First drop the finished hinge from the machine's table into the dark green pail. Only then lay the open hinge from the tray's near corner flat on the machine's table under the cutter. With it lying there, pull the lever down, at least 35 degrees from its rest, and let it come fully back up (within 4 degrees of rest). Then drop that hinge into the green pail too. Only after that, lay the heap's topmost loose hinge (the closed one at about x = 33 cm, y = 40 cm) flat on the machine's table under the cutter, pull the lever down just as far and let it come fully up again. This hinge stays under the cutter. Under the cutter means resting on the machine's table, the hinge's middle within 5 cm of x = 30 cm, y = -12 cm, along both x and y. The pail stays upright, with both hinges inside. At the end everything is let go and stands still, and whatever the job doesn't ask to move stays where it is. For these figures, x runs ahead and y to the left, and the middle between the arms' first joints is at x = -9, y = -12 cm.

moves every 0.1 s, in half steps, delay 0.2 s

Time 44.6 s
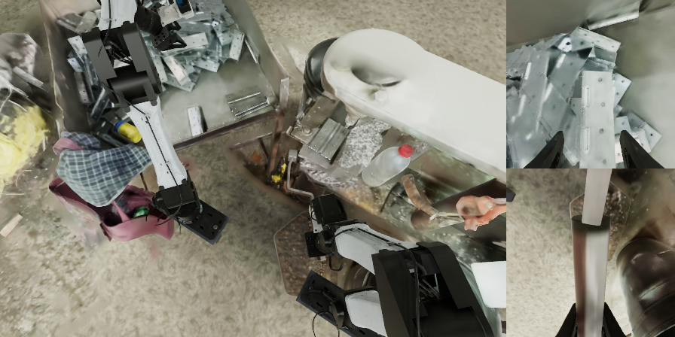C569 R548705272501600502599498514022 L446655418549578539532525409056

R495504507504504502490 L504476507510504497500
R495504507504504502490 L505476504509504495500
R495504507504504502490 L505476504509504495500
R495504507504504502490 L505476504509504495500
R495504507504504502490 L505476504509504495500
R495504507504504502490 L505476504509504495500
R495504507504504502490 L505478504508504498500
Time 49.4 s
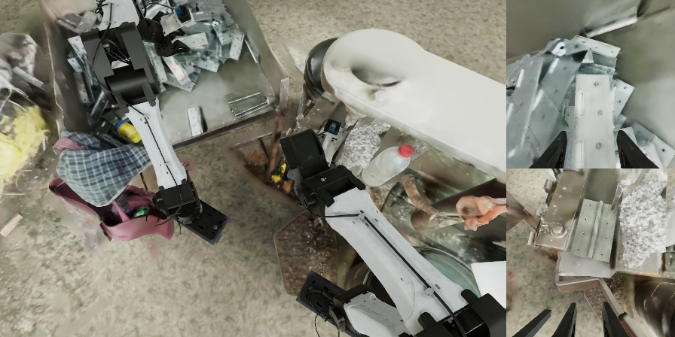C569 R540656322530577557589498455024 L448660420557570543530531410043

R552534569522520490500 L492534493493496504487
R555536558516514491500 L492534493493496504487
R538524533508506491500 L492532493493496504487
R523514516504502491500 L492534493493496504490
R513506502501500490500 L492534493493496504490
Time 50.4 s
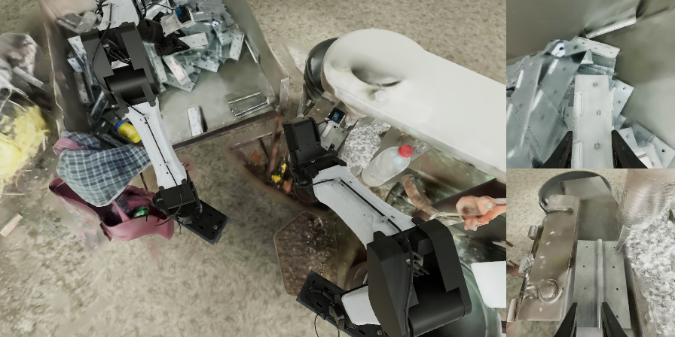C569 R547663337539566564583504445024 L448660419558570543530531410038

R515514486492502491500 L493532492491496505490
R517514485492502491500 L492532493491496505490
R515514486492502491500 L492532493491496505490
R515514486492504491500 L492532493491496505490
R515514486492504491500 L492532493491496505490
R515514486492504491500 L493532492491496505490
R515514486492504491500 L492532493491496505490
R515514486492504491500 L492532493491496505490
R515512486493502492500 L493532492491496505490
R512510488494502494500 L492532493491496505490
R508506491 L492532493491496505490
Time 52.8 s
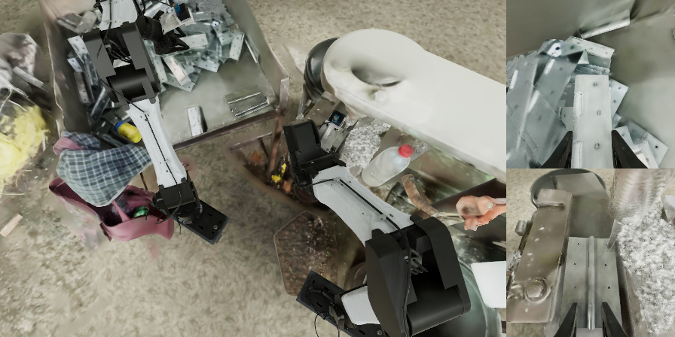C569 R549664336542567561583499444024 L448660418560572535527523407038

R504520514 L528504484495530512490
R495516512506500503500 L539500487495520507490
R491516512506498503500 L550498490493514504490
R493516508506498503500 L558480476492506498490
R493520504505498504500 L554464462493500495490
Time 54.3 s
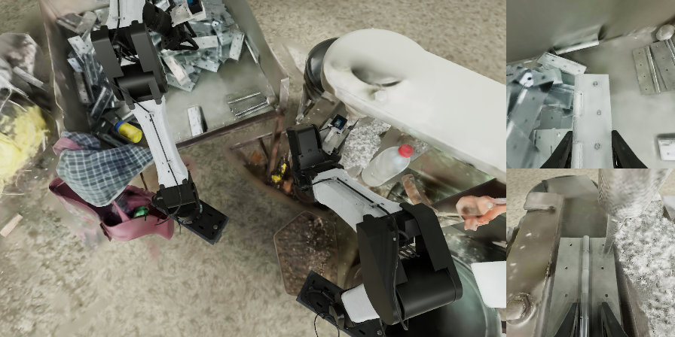C569 R552669338546562564581502441024 L458652410560577522521511403038

R493534483486494504500 L508476502503500494490
R493534483485494502500 L510476501503500494490
R493534483485494502500 L508476502506500494490
R493534483485494502500 L508476502506500494490
R493534483485494502500 L508476502504500495490
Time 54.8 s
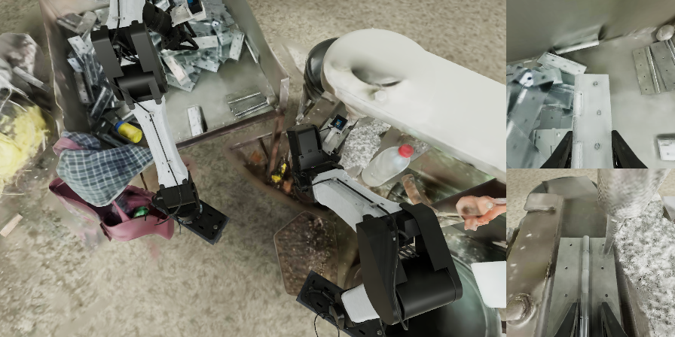C569 R552669338546562564581502441024 L458652410560577522521511403038

R493534483485494502500 L510478501503500494490
R493534483485494502500 L510476501503500494490
R493534483485494502500 L508476502504500495490
R493532483487496501500 L508476502504500495490
R494532485487496501500 L508476502504500495490
R494532485487496501500 L508476502504498495490
R493532483485494502500 L508476502506498494490
R493532483486494504500 L505478501504500495490
R493530483486494504500 L507478500504500495490
R493530483486494504500 L507478500504500495490
R493532483486494504500 L508478502506500494490
R493532483486494504500 L505478501506500494490
R493530483486494504476 L507478500506500494490
R493532483485494502476 L508478502504500495490
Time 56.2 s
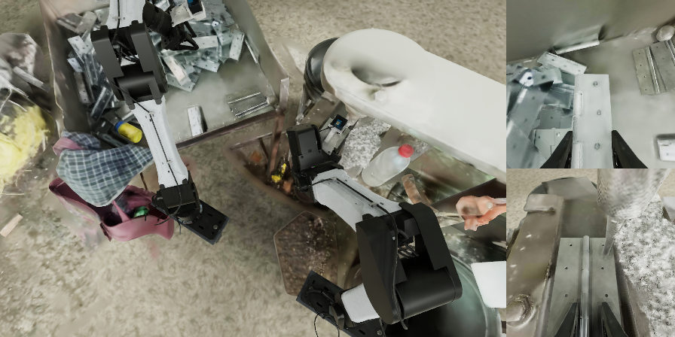C569 R552669338546561564580502441024 L458652410560577522522510403038

R494532482485496502492 L510478501504500495490
R496532481486496499494 L507478500504500495490
R496532481486496499494 L506478503506500494490
R496532481485496502494 L508478502506500494490
R496532481485496502494 L508478502506500494490
R496532481485496502494 L508478502506500494490
R497514488486496499494 L516476484504496495490
R500496493486496499494 L523474468503492494490
R484486472482496501494 L531468454503486494490
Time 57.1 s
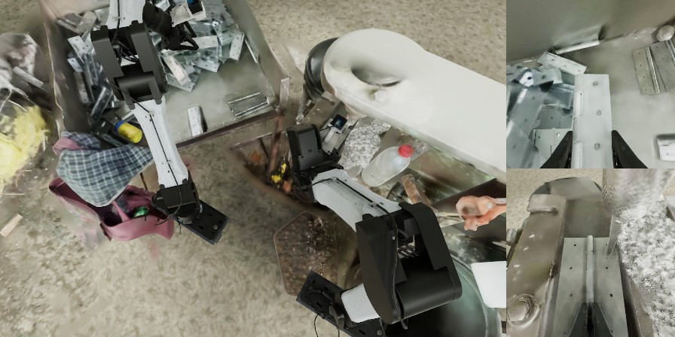C569 R552669339545561565581503441007 L458652410560577522522510403038

R467476452482496506494 L534458455509484495490
R453458435484498505494 L539456456512482497490
R445440430487498505494 L538460455511480498490
R453422435493502504494 L540466449508478498490
R464406442500508504494 L538470446506476499490
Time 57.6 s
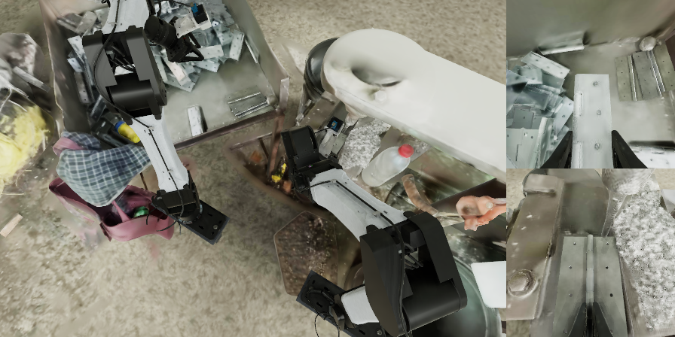C569 R547668330544569557583494444007 L464650396559576525531507405038

R486386444510514506494 L540472437506472499490
R501370442516518504494 L542472434507470500490
R523362436521522504494 L545472430507468500490
R537358432523524500494 L545474430507466500490
R545364430523526500494 L546482432506464499490
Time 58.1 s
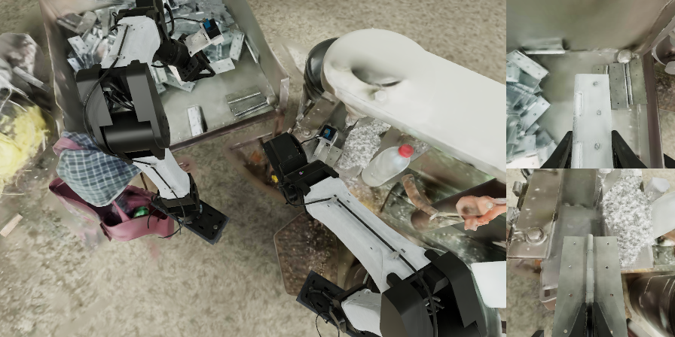C569 R542656316544574551582491443007 L473647379555577532544506410038

R547368429522526499494 L547488433503462498490
R557382423518528503494 L548494440503462498490
R567394417515532505494 L545496446505462497490
R584416410507538512494 L542498453505462497490
R594436406503544517494 L538498457505462497490
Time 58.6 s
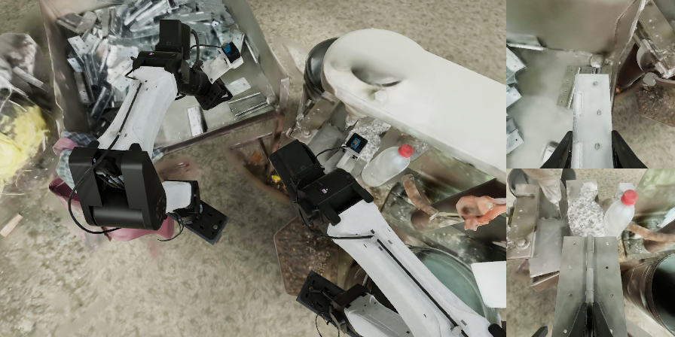C569 R550638301549574547574494433007 L486646359549577540557506418038

R598458406497546523494 L534496464505462497490
R589472407495542526494 L534496466507462496490
R578486415497538527494 L533494474507462496490
R566496422498534524494 L532494479509464495490
R557512430499528522494 L534494487509464495490
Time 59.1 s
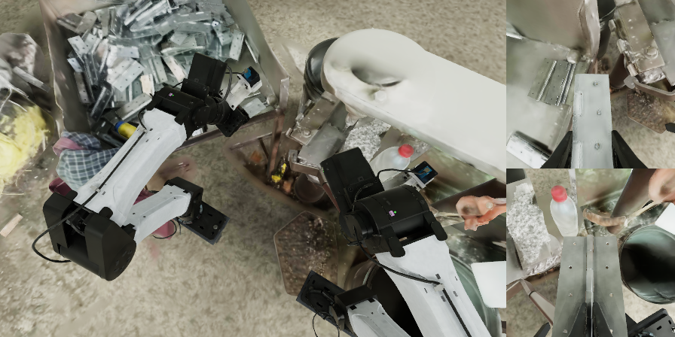C569 R570633283551582526550496413007 L496648344544579543566505425038

R551526436498524517494 L537496488509464495490
R547534442502522515494 L545496490510466494490
R545536453507522512494 L552498493511466496490
R543534466512520509494 L563500493512466493490
R542534473515518505494 L572496493514464492490
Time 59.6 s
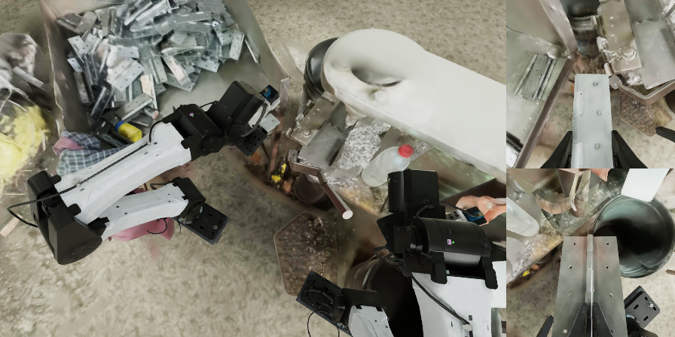C569 R582641266544590506527493404007 L506651334539581545571505430038

R543530479515516503494 L593492492516466488490
R546528483516516500494 L610486494518466483490
R550524487515514498494 L627488503517470478490
R556524488516512495494 L631492507518474476490
R560524488517510493494 L624502523518478476490
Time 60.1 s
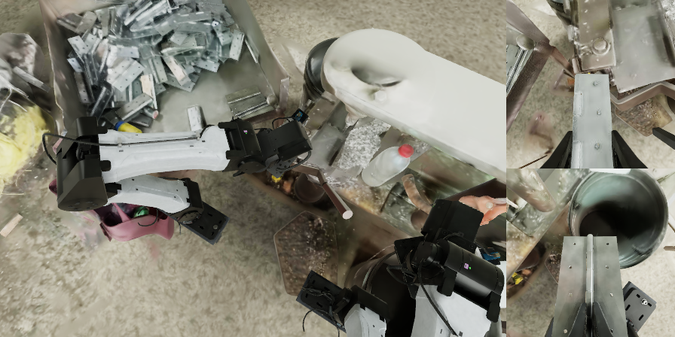C569 R589652255536593497508493401007 L522659325529583547576510435038

R567524489516508491494 L617510534518482476490
R574524487516506488494 L595512549521486476490
R585524487514506485494 L581510555521488476490
R596530481513506483494 L559490546519490477490
R610532478511506480494 L544476539517492481490
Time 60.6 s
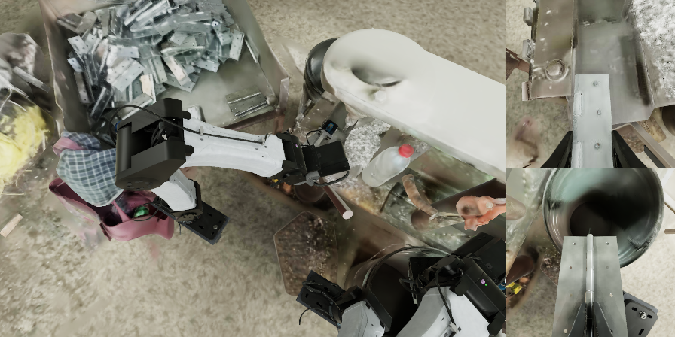C569 R597663246529595492493494400007 L539668326529581551579509440038

R612526479512506477494 L527472531515494486490
R612520481510504473494 L522474526515494489490
R593500497511498471530 L520474526516494491490
R576484507508494470530 L517476525514494492490
R558474512507494473522 L517476525514494492490
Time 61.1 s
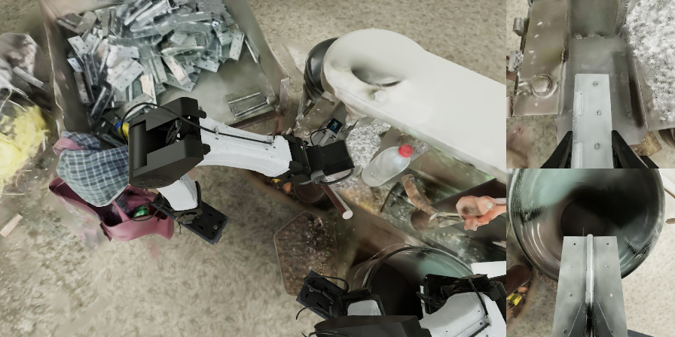C569 R609675237524597491483495402014 L542668328532579553581506441038

R542476513506496478500 L517476525514494492490
R534476510505498481500 L517476525514494492490
R531478510506498483500 L517476525514494492490
R528478509504500484500 L517478525514494492490
R528478509504500484500 L515478521512496493490
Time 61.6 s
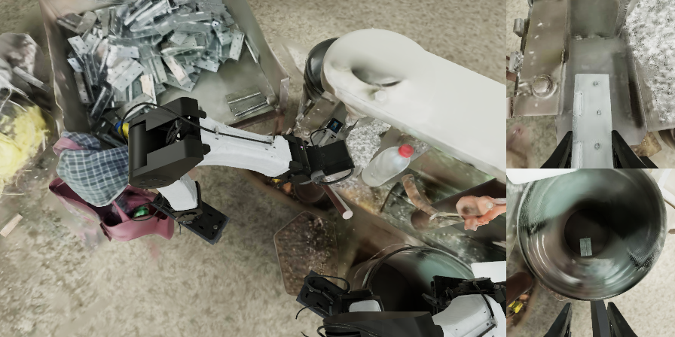C569 R612674238529595493486497401035 L543668328532578553581506442038

R527478507504500484500 L511484515509496495490
R527478507504500484500 L506488510507498496490
R527478507504500484500 L506490510505498497490
R527478507504500484500 L505490509
R527478507504500484500 L505492509
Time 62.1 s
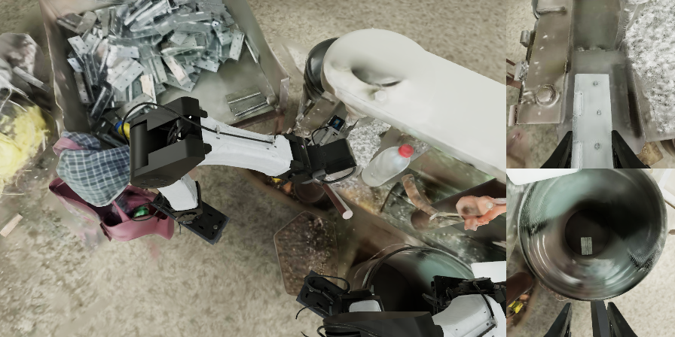C569 R612674238529595493486497401035 L544666330534576556582506443038

R525480507505500485500 L504492507
R519482505503500489500 L504492507
R512488505503500494500 L504492507
R508492502 L504492507
R508492502 L505492509
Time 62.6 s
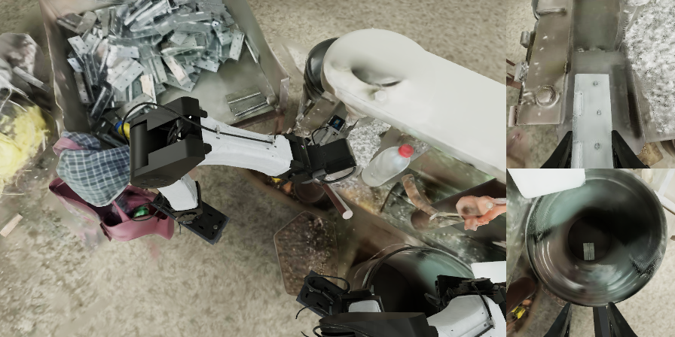C569 R615673239534594494486499401035 L544666330534576556582507443038

R508492502 L504492507
R508492502 L503494505
R508492502 L503496505
R507492500 L502496503
R507492500 L502496503
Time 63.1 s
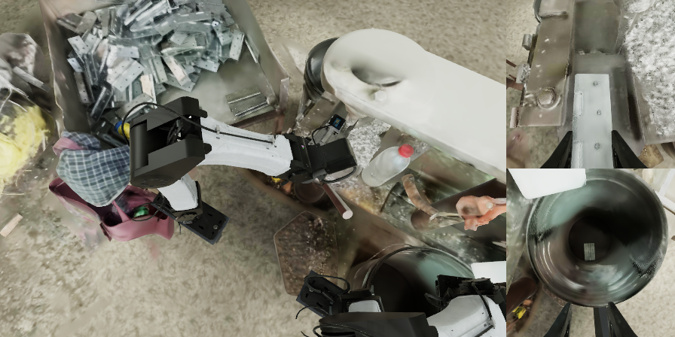C569 R615673239534594495486500401035 L544666331534575558582507443038

R505492501 L502496503
R505492501 L502496503
R505492501 L502496503
R505492501 L502496503
R505492501 L503496501
R505492501 L503498501
R505494501
R505494501
R505494501
R505494501
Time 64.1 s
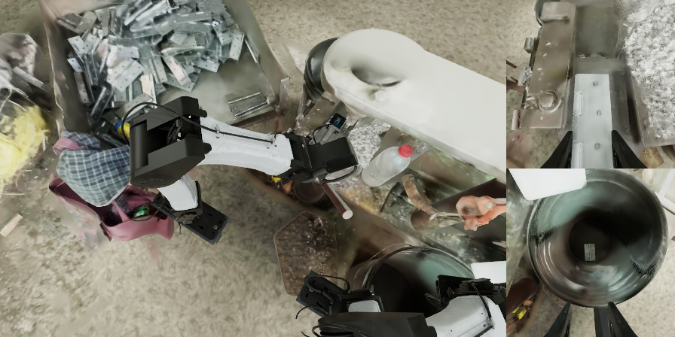C569 R615672239535594495486500401035 L545665331534574558582507443038

R487478514500488500500 L505508509503500498490
R469462527499478503500 L512514516505500497490
R445444541499464505500 L517520525509500495490
R425438550499454510500 L515524526509500495490
R411442550496450516500 L514524524509502495490
R404446546493450520500 L509524520509502495490
R407452543491450521500 L506526518508502498490
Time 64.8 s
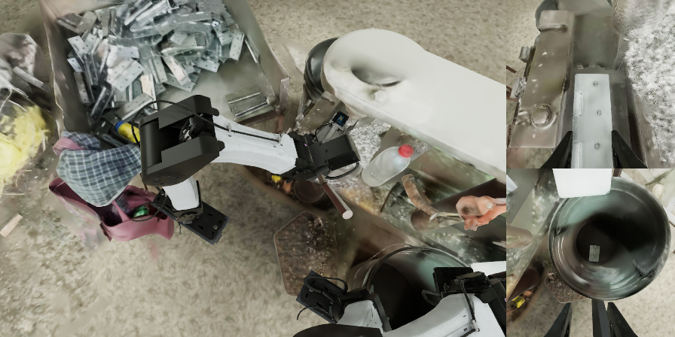C569 R608661247539592504507501400035 L549667335536570561583506444038

R410456536490450522500 L506526518508502498490
R417462532489452520506 L502522511
R422464529489452520506 L496520505
R428466528488452519506 L493512500500502500514
R433466525487452517500 L491510496501502502511
